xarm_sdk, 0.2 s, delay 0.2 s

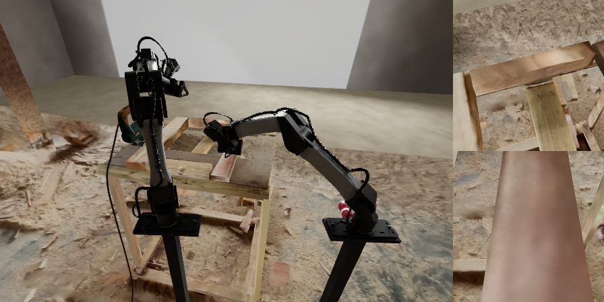R 414 106 762, 79 -16 -59, -20 -98 0, 57. L 480 355 1008, 76 -40 -52, -46 -89 1, 94. Camera -511 97 1292, 86 4 -51, 4 -100 0
right.set_servo_cartesian([414.2, 105.5, 761.7, -179.6, -54.1, -11.8])
right.set_gripper_position(516)
left.set_servo_cartesian([480.3, 354.9, 1008.4, 179.4, -58.9, -27.1])
left.set_gripper_position(847)

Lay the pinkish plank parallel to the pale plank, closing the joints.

right.set_servo_cartesian([414.6, 135.8, 778.1, -169.5, -53.7, -17.1])
right.set_gripper_position(146)
left.set_servo_cartesian([480.2, 354.9, 1008.2, 179.6, -58.8, -27.2])
left.set_gripper_position(850)
